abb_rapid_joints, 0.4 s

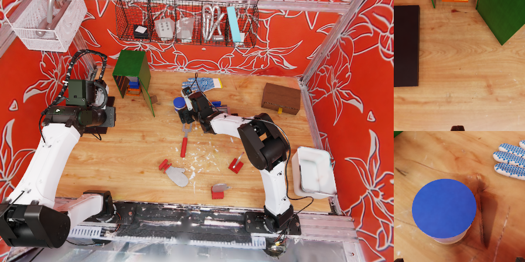R joints 38 124 79 9 4 1, 460 42 65, 67 44 -60, 57 -82 3, 83. L joints 1 64 62 -52 1 0, 295 310 217, 58 1 -82, 2 -100 0, 0. Camera -118 -13 857, 50 1 -86, 6 -100 2
T_ROB_R: MoveAbsJ [37.6,124.5,78.8,8.7,4.0,1.0], vmax, fine, tool0;
T_ROB_R: g_MoveTo 83.2;
T_ROB_L: MoveAbsJ [1.3,64.5,62.3,-52.4,0.8,0.2], vmax, fine, tool0;
T_ROB_L: g_MoveTo 0.0;

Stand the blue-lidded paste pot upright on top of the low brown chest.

T_ROB_R: MoveAbsJ [37.8,124.4,79.1,11.4,0.3,-0.1], vmax, fine, tool0;
T_ROB_R: g_MoveTo 84.2;
